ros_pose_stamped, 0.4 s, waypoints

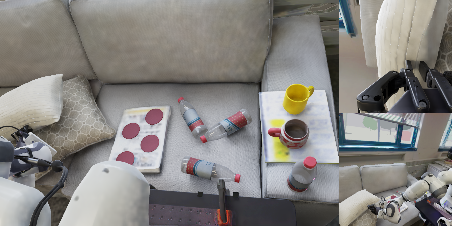R 411 704 241, 85 49 -20, -14 -15 -98, 17. Camera 0 -212 1069, 48 30 -82, 15 -95 -26
pose: {position: {x: 0.4111, y: 0.7037, z: 0.2410}, orientation: {x: -0.682, y: 0.366, z: -0.333, w: 0.539}}
gripper: {position: 0.0165}

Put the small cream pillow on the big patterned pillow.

pose: {position: {x: 0.3632, y: 0.6754, z: 0.2594}, orientation: {x: -0.683, y: 0.364, z: -0.335, w: 0.537}}
gripper: {position: 0.0736}
